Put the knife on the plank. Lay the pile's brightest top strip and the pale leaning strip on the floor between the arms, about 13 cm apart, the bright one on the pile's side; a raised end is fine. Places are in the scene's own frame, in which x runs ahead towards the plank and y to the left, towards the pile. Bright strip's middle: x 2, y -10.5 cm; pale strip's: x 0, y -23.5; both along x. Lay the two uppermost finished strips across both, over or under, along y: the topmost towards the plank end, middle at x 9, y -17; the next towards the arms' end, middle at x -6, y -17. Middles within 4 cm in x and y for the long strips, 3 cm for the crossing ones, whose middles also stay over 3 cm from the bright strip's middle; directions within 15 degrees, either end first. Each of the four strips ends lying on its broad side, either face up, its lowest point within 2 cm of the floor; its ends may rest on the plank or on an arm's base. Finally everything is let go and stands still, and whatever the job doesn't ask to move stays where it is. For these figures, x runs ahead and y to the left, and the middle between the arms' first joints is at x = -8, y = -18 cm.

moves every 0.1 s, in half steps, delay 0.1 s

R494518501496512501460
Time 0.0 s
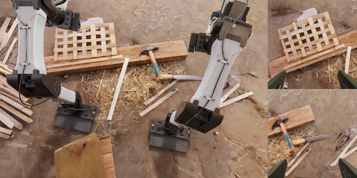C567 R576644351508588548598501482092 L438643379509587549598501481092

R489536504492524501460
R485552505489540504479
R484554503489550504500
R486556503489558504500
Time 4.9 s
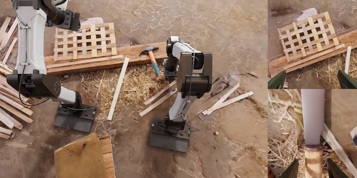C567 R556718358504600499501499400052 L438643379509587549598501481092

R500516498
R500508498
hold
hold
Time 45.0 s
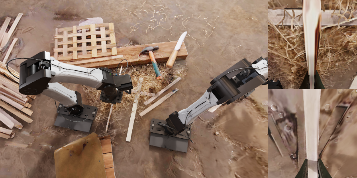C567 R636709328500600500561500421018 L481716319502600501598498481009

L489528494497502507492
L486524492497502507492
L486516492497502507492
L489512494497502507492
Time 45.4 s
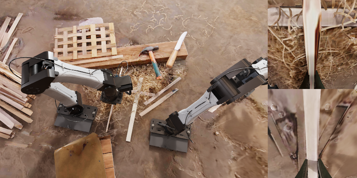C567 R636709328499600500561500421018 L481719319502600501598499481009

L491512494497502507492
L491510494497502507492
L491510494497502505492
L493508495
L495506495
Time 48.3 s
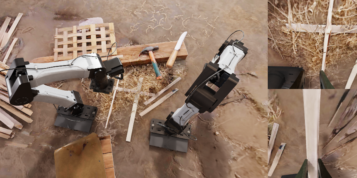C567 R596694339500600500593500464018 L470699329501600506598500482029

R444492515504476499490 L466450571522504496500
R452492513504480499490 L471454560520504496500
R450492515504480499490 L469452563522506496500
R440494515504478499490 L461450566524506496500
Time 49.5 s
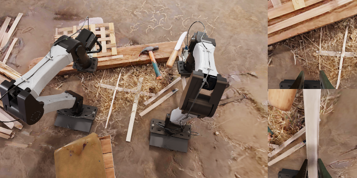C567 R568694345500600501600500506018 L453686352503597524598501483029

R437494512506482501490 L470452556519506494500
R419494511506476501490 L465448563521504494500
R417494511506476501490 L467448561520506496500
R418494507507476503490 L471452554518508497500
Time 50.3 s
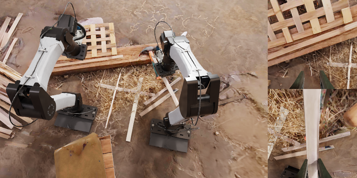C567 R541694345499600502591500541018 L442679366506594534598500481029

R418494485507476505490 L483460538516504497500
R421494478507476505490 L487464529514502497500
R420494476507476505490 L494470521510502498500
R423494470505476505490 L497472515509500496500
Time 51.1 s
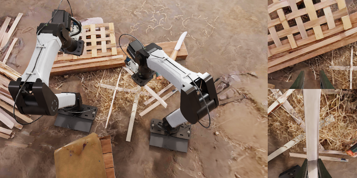C567 R515694334497600503568500573018 L441676370508592538598500479029

R434500451503476506490 L497484507
R439504446503476506490 L498492502
R441506444503476507490 L500496500
R445510443503476507490
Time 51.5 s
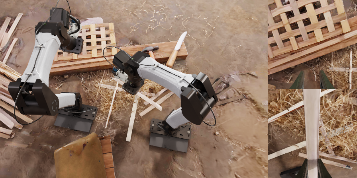C567 R505696324496600503552500585018 L440674371508591540598500480029

R446514441503476507490
R450520440501478506490
R453526442501478504490
R458530447501482504490
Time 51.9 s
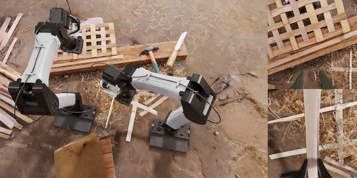C567 R496699313493600503535499594018 L440674371508591540598500480029

R462536450500484502490
R470540459498488500490
R473542464498490498490
R484530479
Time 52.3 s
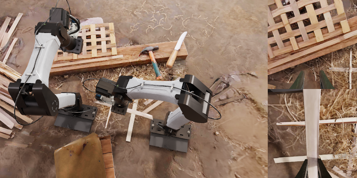C567 R490704305491600503523499597018 L440674371508591540598500480029

R489530484500498498490
R488532490500500500490
R490530492
R495530495
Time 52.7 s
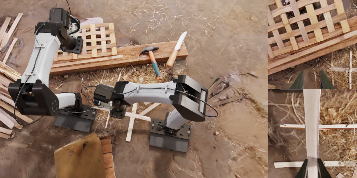C567 R489709302491600502520499598018 L440674371508591540598500480029

R493526497
R495526497498504500490
R496522499
R498520498
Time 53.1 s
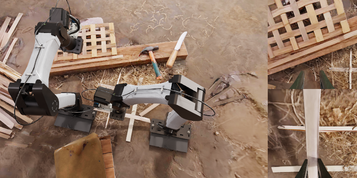C567 R489712302491600502519499598018 L440674371508591540598500480029

R496522501
R496524501
R498520500
R498514500
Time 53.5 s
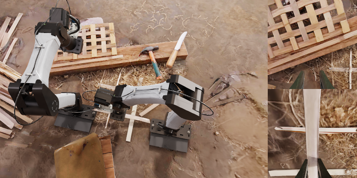C567 R489714302491600502519499598018 L440674371508591540598500480029

R496510501
R494508501
R496508501
R496506501
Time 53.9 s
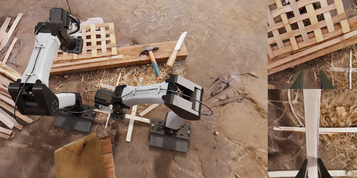C567 R488715302491600502519499598018 L440674371508591540598500480029

R498506500
hold
hold
hold
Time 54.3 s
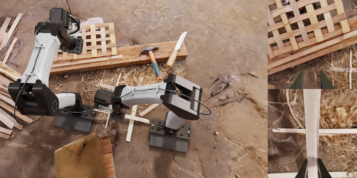C567 R488716302491600502521500598018 L440674371508591540598500480029

hold
R500500500500500500517
R500500500500500500517
R500500498500500500514
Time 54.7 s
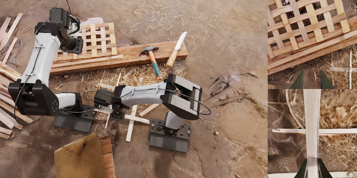C567 R488716302491600502521500598033 L440674371508591540598500480029

hold
hold
hold
R500500500
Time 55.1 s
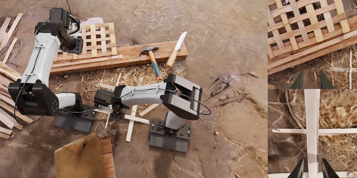C567 R488716302491600502521500598033 L440674371508591540598500480029

R500498500
R500474500
R500450500
R499410508501502508500
R488372521506504519500
R497362537510512533500
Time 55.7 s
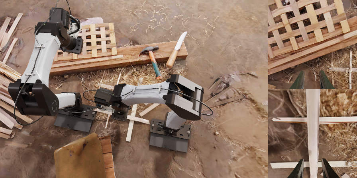C567 R492708301496600501521500598033 L440674371508591540598500480029

R511372551511518537500
R527396556511520535500
R528412552510518531500
R525426544509512527500
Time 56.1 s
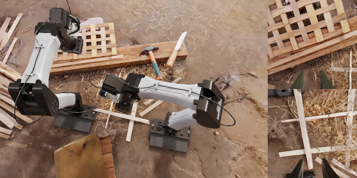C567 R496692308481598507534500594033 L440674371508591540598500480029

R525434538510510522500
R522440532510508521500
R520442529510506521500
R512454520509502515500
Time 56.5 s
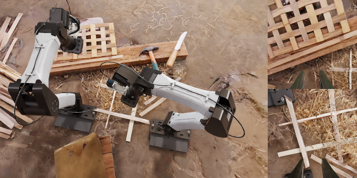C567 R501686313473596512541501591033 L440674371508591540598500480029

R503464514506498511500
R499472508505498507500
R498472509505498507500
R498472509505498507500
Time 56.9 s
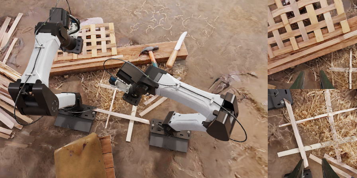C567 R501685314471595512541501591033 L440674371508591540598500480029

R498472509505498507500
R499476508505498507500
R499486506
R500494502
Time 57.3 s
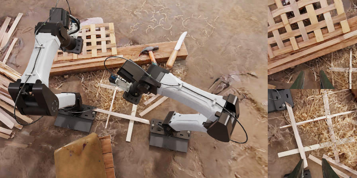C567 R501682315468594514540500592033 L440674371508591540598500480029

hold
hold
hold
hold
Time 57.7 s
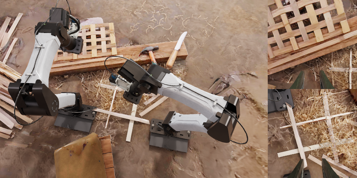C567 R501682315468594514540500592033 L440674371508591540598500480029

hold
hold
hold
hold
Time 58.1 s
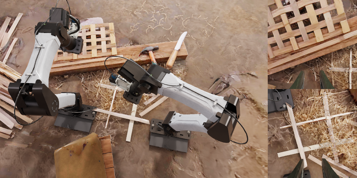C567 R501682315468594514540500592033 L440674371508591540598500480029

hold
hold
hold
hold
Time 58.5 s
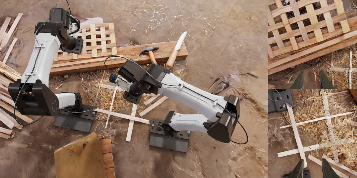C567 R501682315468594514540500592033 L440674371508591540598500480029

done
